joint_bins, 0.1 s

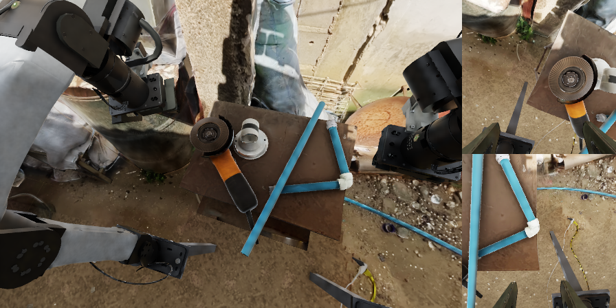R joints 25 96 97 -84 4 30, 294 -184 205, 14 -1 -99, -9 -100 0, 45. L joints -4 90 99 -87 -3 -26, 302 297 243, 21 3 -98, 37 -93 5, 87. Camera 94 23 615, 35 21 -91, 25 -96 -13

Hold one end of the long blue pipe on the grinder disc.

134 138 135 127 127 136 122 125 133 130 127 128 120 238
